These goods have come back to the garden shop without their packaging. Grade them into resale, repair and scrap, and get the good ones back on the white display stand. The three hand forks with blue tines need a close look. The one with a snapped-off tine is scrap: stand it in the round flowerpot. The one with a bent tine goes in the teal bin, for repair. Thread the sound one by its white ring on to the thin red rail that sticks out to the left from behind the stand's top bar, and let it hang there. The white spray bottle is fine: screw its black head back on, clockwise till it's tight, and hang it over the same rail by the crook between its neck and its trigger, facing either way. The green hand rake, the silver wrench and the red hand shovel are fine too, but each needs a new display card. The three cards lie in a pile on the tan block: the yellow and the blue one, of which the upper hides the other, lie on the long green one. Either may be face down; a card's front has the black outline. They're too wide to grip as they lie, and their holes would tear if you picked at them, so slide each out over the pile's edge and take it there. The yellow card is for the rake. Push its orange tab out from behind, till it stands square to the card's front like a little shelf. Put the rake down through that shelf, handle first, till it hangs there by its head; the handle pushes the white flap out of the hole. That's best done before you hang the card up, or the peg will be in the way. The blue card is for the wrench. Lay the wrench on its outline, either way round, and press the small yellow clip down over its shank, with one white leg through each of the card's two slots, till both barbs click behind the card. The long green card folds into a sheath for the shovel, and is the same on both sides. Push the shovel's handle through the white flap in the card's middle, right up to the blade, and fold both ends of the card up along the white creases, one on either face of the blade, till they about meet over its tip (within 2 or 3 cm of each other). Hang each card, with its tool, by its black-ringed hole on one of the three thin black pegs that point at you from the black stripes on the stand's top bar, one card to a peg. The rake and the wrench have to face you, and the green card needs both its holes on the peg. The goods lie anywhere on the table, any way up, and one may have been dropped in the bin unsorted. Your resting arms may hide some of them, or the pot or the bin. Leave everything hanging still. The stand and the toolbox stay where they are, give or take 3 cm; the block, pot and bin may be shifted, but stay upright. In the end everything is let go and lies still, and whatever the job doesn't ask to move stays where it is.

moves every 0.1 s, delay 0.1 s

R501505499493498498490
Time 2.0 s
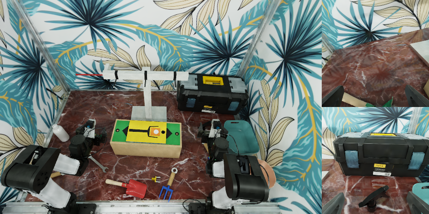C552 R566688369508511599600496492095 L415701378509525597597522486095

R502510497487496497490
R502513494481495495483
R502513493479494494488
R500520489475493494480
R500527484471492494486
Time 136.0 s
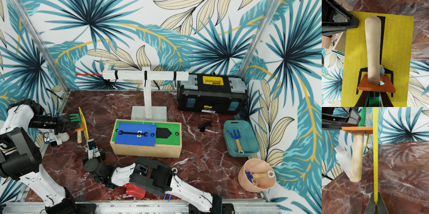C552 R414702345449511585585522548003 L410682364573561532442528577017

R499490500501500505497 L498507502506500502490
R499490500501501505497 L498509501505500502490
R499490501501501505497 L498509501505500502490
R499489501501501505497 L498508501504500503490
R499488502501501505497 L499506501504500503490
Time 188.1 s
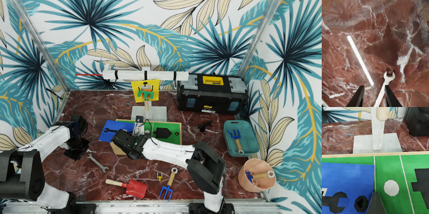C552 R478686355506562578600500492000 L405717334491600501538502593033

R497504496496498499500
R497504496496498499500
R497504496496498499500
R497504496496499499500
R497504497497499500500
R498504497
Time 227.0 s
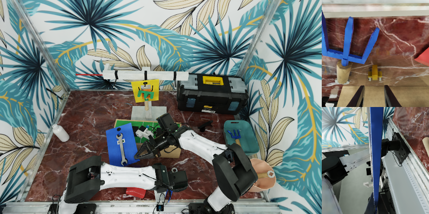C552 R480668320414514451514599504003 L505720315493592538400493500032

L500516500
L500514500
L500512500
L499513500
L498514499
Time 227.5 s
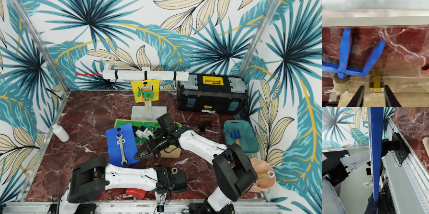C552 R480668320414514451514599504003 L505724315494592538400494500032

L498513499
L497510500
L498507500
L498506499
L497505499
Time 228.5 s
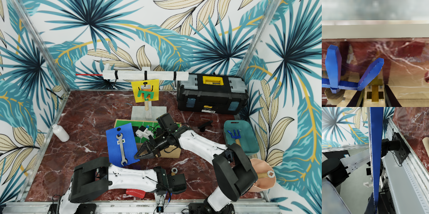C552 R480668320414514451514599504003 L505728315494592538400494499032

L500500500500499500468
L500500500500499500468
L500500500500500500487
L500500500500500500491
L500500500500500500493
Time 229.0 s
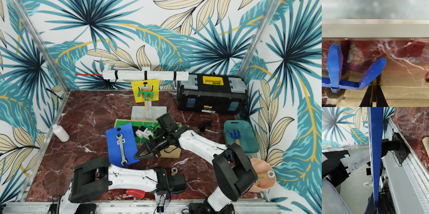C552 R480668320414514451514599504003 L505728315494592538400494498008

L500500500500500500493
L500500499500500500493
L500500499
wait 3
L500487499
L499475499499499500493
L499459495500495497493
L501443492501491492493
L500427485503482484493
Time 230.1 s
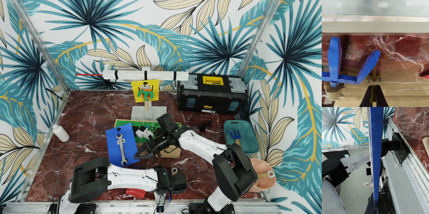C552 R480668320414514451514599504003 L504725315491592537400493495008

L498416478504475477493
L494411475504469471493
L491410478504465468493
L487415486502463467493
L487419493501462465493
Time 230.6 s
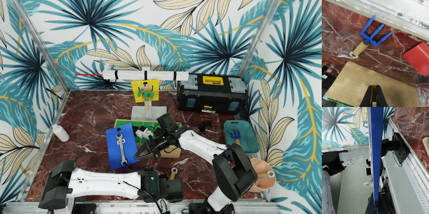C552 R480668320414514451514599504003 L503697305507592539408521467008

L484427501500461465493
L483432505499461465493
L482439511498460466493
L481443515498460466493
L479449520498459466493
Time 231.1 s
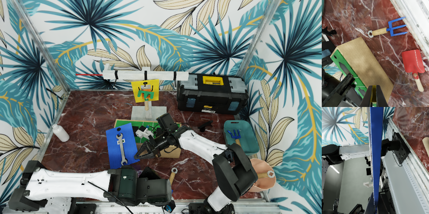C552 R480668320414514451514599504003 L496676304522587544444548432008

L478453524498458466493
L476458528498456466493
L474463532499455467493
L473469534500454468493
L471472534500454469493
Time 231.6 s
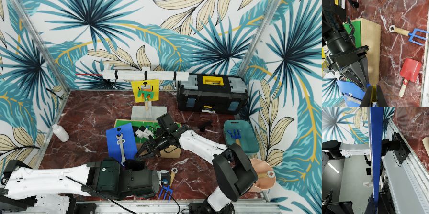C552 R480668320414514451514599504003 L487665311527581552501554416008

L469476535501454469493
L468478536503454469493
L467480535504454469493
L466481534506455469493
L466482533507455469493
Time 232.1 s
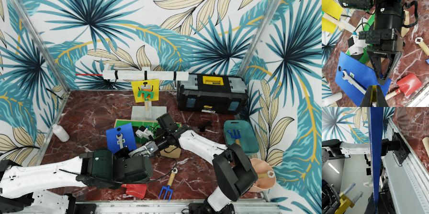C552 R480668320414514451514599504003 L477662322519575563560542432008

L465482532508456469493
L464481532510456469493
L463482531512456469493
L463481529513457469493
L463481528515458469493
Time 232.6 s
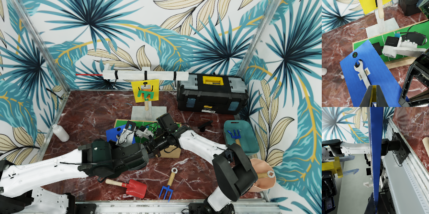C552 R480668320414514451514599504003 L466662332506568573596518476008

L466482524515463472493
L469484520515468476493
L477491514513477482493
L483498510511484487493
L489504507509490492493
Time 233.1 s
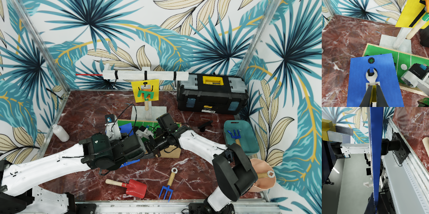C552 R480668320414514451514599504003 L458662339493561579598491516008

L494505506508494494493
L496498506508496495493
L496490506508497496493
L495485506508497496493
L494485505507498497493
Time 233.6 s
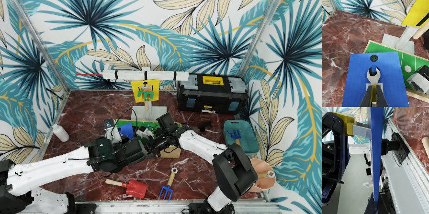C552 R480668320414515451515599503003 L458668339491560580597487521008

L493485505507498498493
L493485504506498498493
L494487504506498499493
L495491503504499500493
L498495502
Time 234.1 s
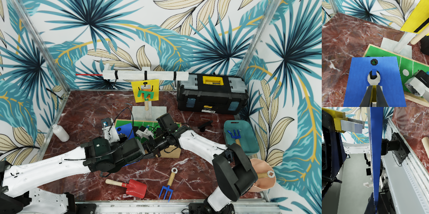C552 R480668320414515451515599503003 L457665340491556582596484522008

L499498501
hold
hold
hold
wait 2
L500504501498500499492
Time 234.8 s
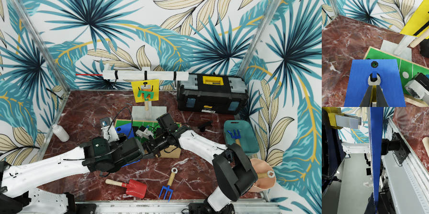C552 R480668320414514451515599503003 L456664341490555583596484522008

L500507502496500499493
L500508502496500498493
L502511501495501498493
L504513499495502498493
L504512499495502499493
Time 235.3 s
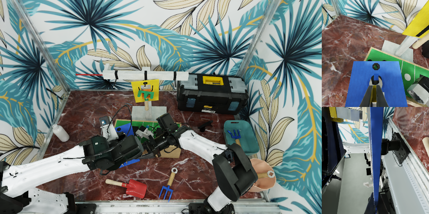C552 R480668320414514451515599503003 L455665342489555582596484523008

L504512498496502499493
L504512498496502499493
L504511497497501499492
L503509497497501499493
L503508497497501499493
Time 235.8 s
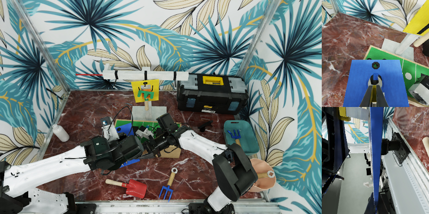C552 R480668320414514451515599503003 L456667343490556582596484523008

L503508497497501499492
L503507497497501499492
L503507497497501499493
L502506497497501499493
L502505498
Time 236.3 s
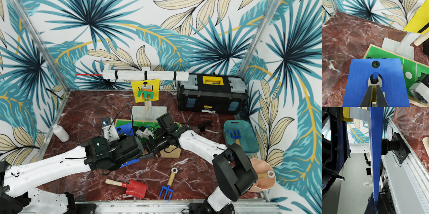C552 R480668320414514451515599503003 L456668342490557581596484523008

L502504498
L502503498
L501503499
L501503499
L501502499
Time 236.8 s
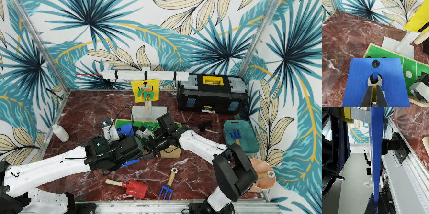C552 R480668320414514451515599503003 L456669342491558581596484523008

L501502499
hold
L500502500501500501493
L500502501503500501493
L500503502504499502493
L499501504506499502493
R500497500 L499499503505499502493
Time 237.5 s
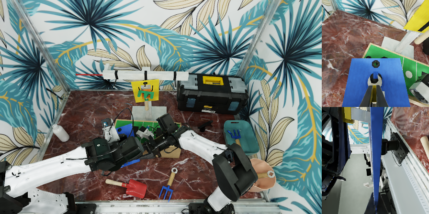C552 R480669320414516451517599502003 L456670342491557582596483523008

R500496499 L499498503504499502493
R500495499501498503498 L500498500507498503493
R500495498501498503498 L500499498511498505493
R500496499 L501501497514497506493
R500496499 L501502497514497506493
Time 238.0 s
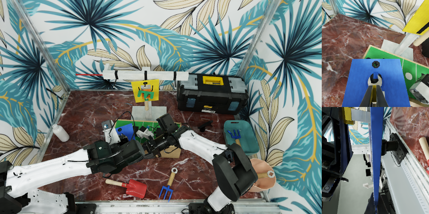C552 R480669320414516452517598503003 L456670342490552585596483522008

R500496500 L501502499510497504493
R500496500 L500502500507498503493
R499495500 L500502501504498502493
R499495499 L500502501503499502493
R500495499 L500502501502499503493
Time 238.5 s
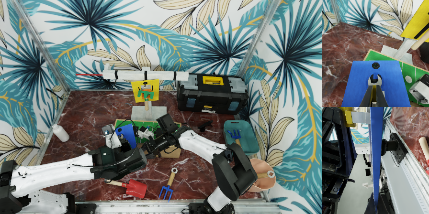C552 R480670320414516452517599504003 L457669342487543589596482522008

R500495500 L500502501501499503493
R500495500 L500503501501499503493
R500496500 L500503500
R499496499 L499503500
R499496499 L499502499
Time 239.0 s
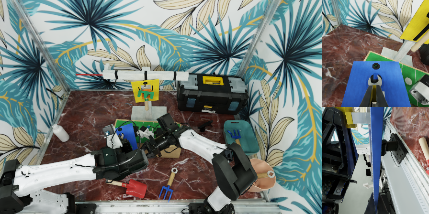C552 R480669321414516452517599503003 L457669342486540590596483523008

R499496499 L499502499
R499496499 L500502499
R499496499 L500502499
R499496499 L500502499
R499497499
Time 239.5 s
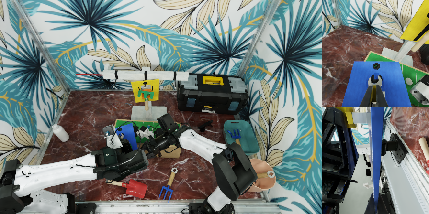C552 R480669321414516452517599503003 L457669342485540590596484523008

R499497499
R500497499
R500497499 L501504500
R500497499 L501507500
R500497499 L502508500
R500497499 L502511500
R500497499 L503514500
R500497499 L503515500
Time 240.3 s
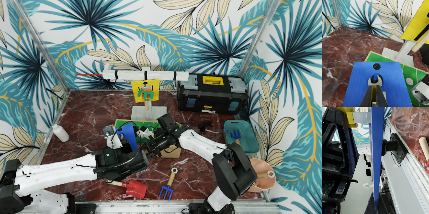C552 R480669321414516452517599502003 L456669342485540591596484523008

R499497499 L502514500
R499496499 L502512500
R499496499 L502512500
R500496499502499502498 L502511500
R500496499502499502498 L502511500
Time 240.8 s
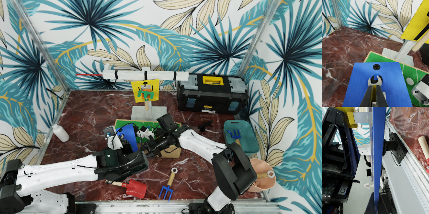C552 R480670321414516452518598501003 L457670342485538591596484523008

R500496499502499502498 L502511500
R500496499 L502511500
R500496499 L502511500497501500493
R500497499 L502512500497501499493
R500497499 L502512500497501499493
R500497499 L502512499497501499493
R500496499 L502512499496501499493
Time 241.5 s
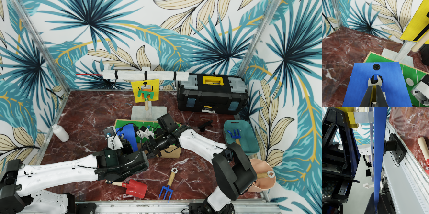C552 R480670321414517452518598503003 L457670342485538591596484522008

R500496499 L502512499496501499493
R500496499 L502512499496501499493
R500497499 L502512499496501499493
R500497499 L501508499496501499493
R500497498 L501505499496501499493
R500497498 L500501499496501499493
R500497498 L500498499496501499493
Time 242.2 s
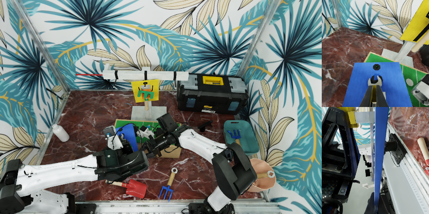C552 R480669321414517452518598504003 L457670342485537591596484522008

R500498499 L500499499496501499493
R501498499 L500501499496501499493
R502499499497500500497 L501503499496501498493
R502499499497500500497 L501504499496501498493
R502500499496500500497 L501504499497501498493
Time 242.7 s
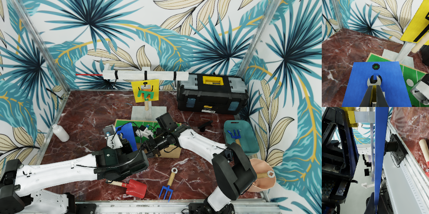C552 R480669321414517452516599506003 L456668342484538591596486522008

R502500499497500500497 L502504499496501497493
R502500499497500500497 L501504499496501497493
R502500499 L502504499497501497493
R502501499 L502504499497501497493
R502501499 L502504499497501497493
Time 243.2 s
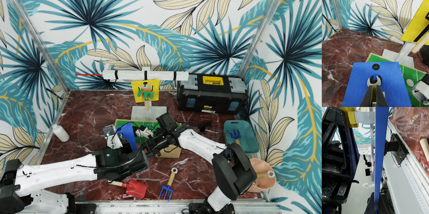C552 R480668321414516451516599504003 L456668342484538591596486522008

R502501498 L502504499497500497493
R502501499 L502504499497500497493
R502501499 L502504499497501497493
R502501499 L502504499497501497493
R502500499 L502504500497500498493
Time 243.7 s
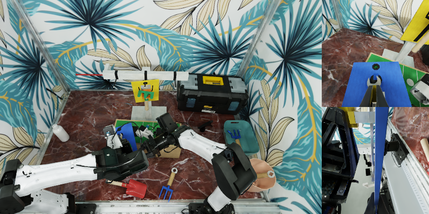C552 R480669321414516451516599504003 L456668342484538591596486522008

L502503500498500498493
L501502500499500498521
L501502500499500499521
L501501500499500499516
hold
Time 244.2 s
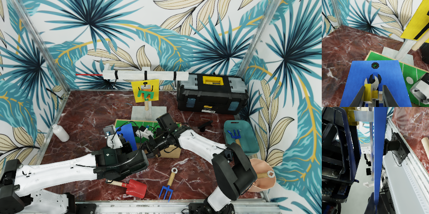C552 R480669320414515451515599503003 L457669342485541590596485522027

hold
hold
L501492495
L502486490
L503480484
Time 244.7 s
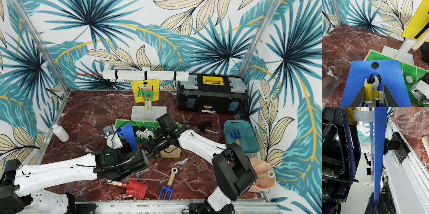C552 R480668320414514450515599503003 L457669341485542589596484523027

R499504502 L503477481
R498507504500502497497 L502479481
R498509505500503495497 L499480484503499502500
R498510504499503494497 L495483492505499502500
R499515503496504491498 L494480499508499501500
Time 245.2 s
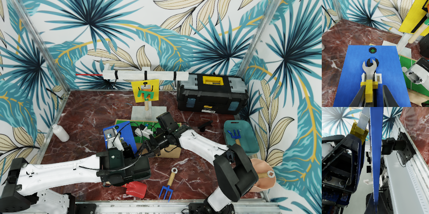C552 R480664319415509448505599509003 L460667334486549586596486523027

R499522502493505488497 L495478503510500500500
R500522503493505488497 L497478504510500499500
R500521503494504489497 L499477505510501499500
R500519502494504491497 L499477505511501500500
R500517500495502493497 L500477505511501500500
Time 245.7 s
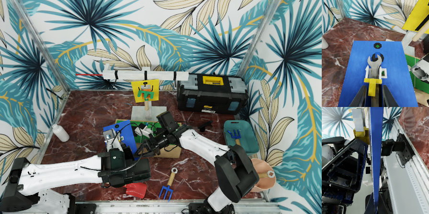C552 R480664320414512450509599508003 L458667332484550585596487525027

R500513500496501495497 L499479506511501500500
R499506502 L499482506510501500500
L498486505508501500500
R500498500 L499489504506501500500
R500496500 L500494503504500500500
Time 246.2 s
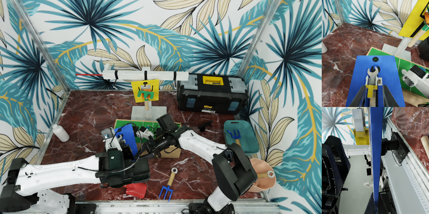C552 R480669320414515451516599502003 L458663334485544588596485524027

R499496500 L501498502
R499496501
R499496501 L502502500
R500496501 L502502500
R500497500 L502502500
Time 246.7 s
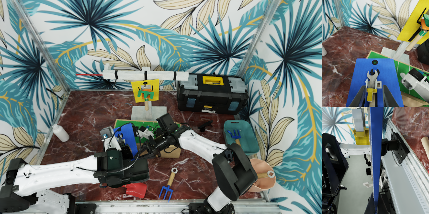C552 R480669320414515451515599504003 L458661334485541590596484523027

L502502500
L502502500
L501502500
L501503500
L501502500
L500502500
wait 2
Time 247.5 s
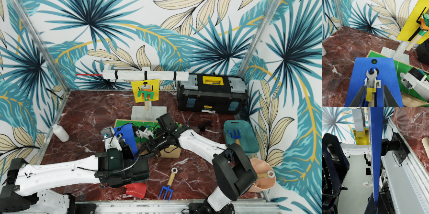C552 R480668320414515451515599504003 L458661334485541590596484523027

hold
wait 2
R508499504507502502497
R516497507514504505497
R526494512525507508497
R533491514533508510497
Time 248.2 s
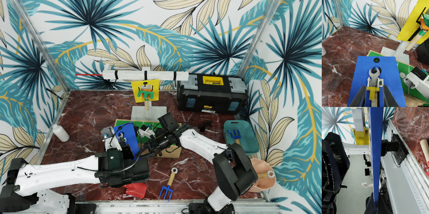C552 R482668322413515453512599509003 L458661334485541590596484523027

R533492513537508508497
R531499511535507505497
R526505510531506501497
R523507511528505500497
R522506512527504499497
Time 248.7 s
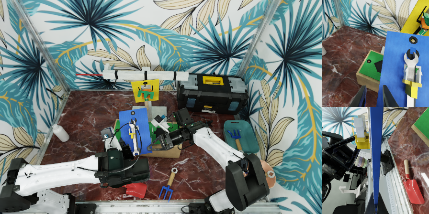C552 R494663327407520469504589546003 L458661334485542590596484523027

R521504513526504499497
R520502513524504499497
R520502512522504498497
R519503511520504497497
R519504511518504497497
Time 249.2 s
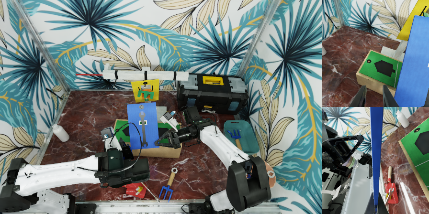C552 R501663332405524480504572569003 L458661334485542590596484523027

R518504509516504497497
R517505508514504497497
R516504507512504497497
R515504507511503496497
R515504506510503496497
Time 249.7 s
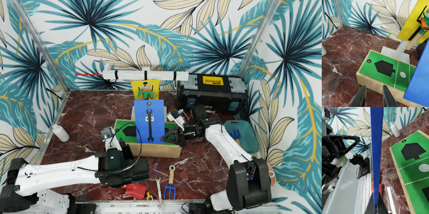C552 R507664336404525489506558581003 L458661334485542590596484523027

R514504507510503497497
R514507506509504497497
R514507506508504497497
R515507507508504497497
R516507507508503497497
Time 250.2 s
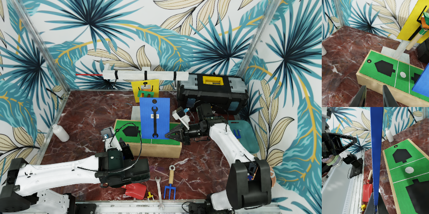C552 R512663340403526496509546588003 L458661334485542590596484523027

R517507508509503497497
R517506510509503498497
R517507511508503498497
R517508512508503499497
R517507512507503499497
